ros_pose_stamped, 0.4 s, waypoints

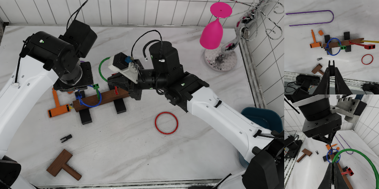R 322 53 258, 16 91 -38, 99 -17 2, 6. L 323 155 235, 23 3 -97, 18 -98 1, 12. Camera 0 11 849, 42 -7 -90, -3 -100 6
right_pose: {position: {x: 0.3215, y: 0.0533, z: 0.2579}, orientation: {x: -0.630, y: -0.539, z: -0.431, w: 0.356}}
right_gripper: {position: 0.0064}
left_pose: {position: {x: 0.3235, y: 0.1545, z: 0.2347}, orientation: {x: -0.989, y: -0.091, z: -0.117, w: 0.004}}
left_gripper: {position: 0.0121}

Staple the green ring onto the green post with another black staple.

right_pose: {position: {x: 0.3280, y: 0.0553, z: 0.2335}, orientation: {x: -0.599, y: -0.586, z: -0.388, w: 0.384}}
right_gripper: {position: 0.0000}
left_pose: {position: {x: 0.3244, y: 0.1583, z: 0.2308}, orientation: {x: -0.985, y: -0.133, z: -0.108, w: 0.015}}
left_gripper: {position: 0.0001}
